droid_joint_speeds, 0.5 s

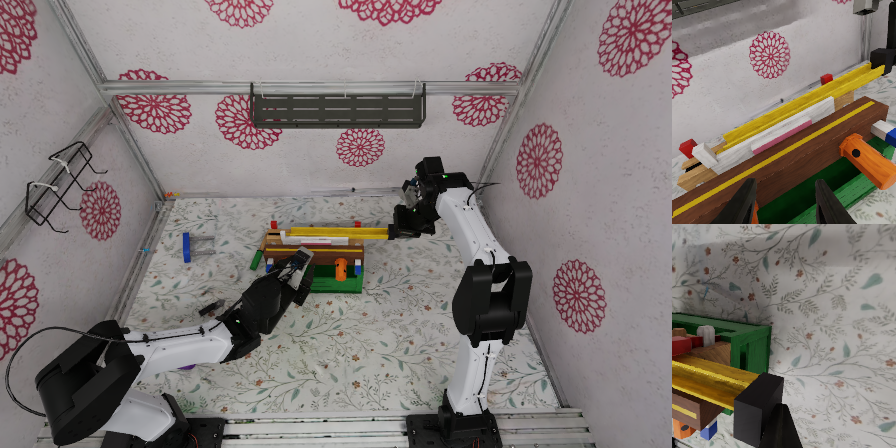R joints 4 113 108 -70 -18 6, 428 -217 185, 24 34 -91, 7 -94 -33, 0. L joints -48 86 36 37 -24 10, 334 27 193, 89 -40 -20, -45 -85 -28, 45. Camera -117 -51 881, 64 0 -77, -1 -100 -1

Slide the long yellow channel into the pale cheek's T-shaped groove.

[0.07, 0.03, 0.03, 0.02, 0.03, 0.06, 1.00, 0.00, 0.00, 0.00, 0.00, 0.00, 0.00, 0.50]
